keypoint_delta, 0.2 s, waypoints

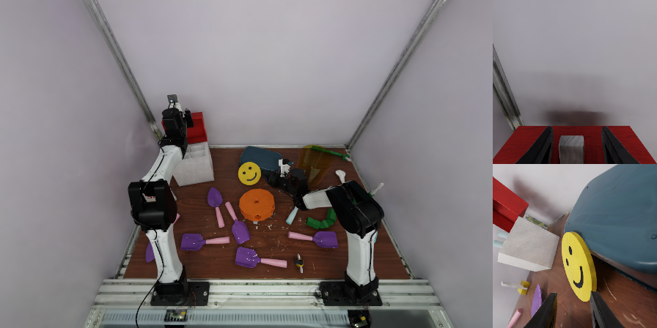R 92 719 523, -71 28 65, 56 78 28, 31. L -303 462 700, -20 4 98, 98 0 20, 52. Camera 800, -1 77 64, 100 1 0

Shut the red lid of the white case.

R500501500502502502497495500 L493516507507508500498508499
